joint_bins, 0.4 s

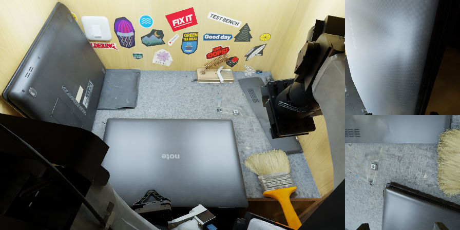R joints -21 65 55 -57 -8 63, 246 -222 148, 41 -1 -91, -90 -13 -41, 58. L joints -104 87 26 -58 -50 -36, 103 32 32, 82 11 -56, -56 -7 -83, 51. Camera -80 -2 550, 64 -1 -77, -1 -100 1

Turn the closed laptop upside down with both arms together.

129 128 128 128 130 128 163 162 111 111 170 114 179 139
